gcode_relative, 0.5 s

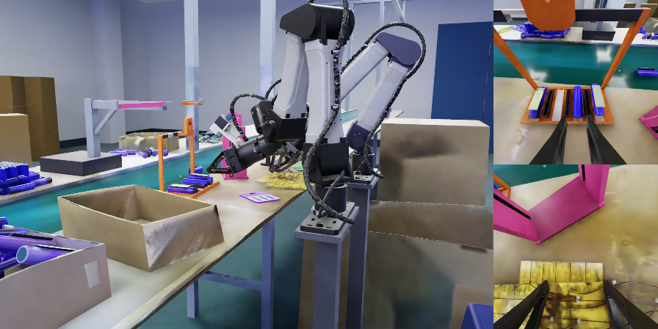R 244 -152 22, 54 22 -81, 8 -98 -21, 74. L 330 87 58, 90 10 -43, 11 -99 0, 29. Camera -165 1025 258, 39 -90 -18, -92 -39 0

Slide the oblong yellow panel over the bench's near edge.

T1 G91 G1 X-2.9 Y22.6 Z-0.4 A-0.1 B-0.1 C6.7 S73.6
T2 G91 G1 X0.0 Y0.0 Z0.0 A0.0 B0.0 C0.0 S29.2
